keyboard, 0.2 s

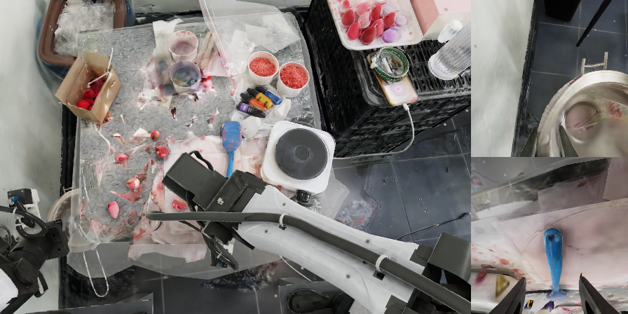R 23 640 116, 4 96 29, -99 0 13, 52. L -349 737 65, -10 83 55, 97 -3 22, 19. Camera 682, 5 96 29, 100 -5 0

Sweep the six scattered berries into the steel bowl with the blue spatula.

R> f4 x2 L> x18
